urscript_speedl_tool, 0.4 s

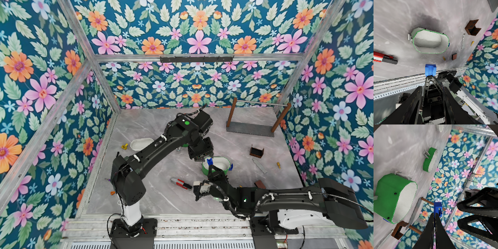R 107 716 327, -26 32 91, -36 -91 21, 3. L 88 669 350, 46 88 -7, 88 -44 18, 38. Camera 888, -1 78 63, 100 1 0

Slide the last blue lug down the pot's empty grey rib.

speedl(in_tool([0.026, -0.009, 0.027, 0.16, -0.19, 0.38]), a=5) # right
rq_move(255) # right
speedl(in_tool([0.022, -0.125, -0.051, 0.19, 0.13, 0.16]), a=5) # left
rq_move(152) # left
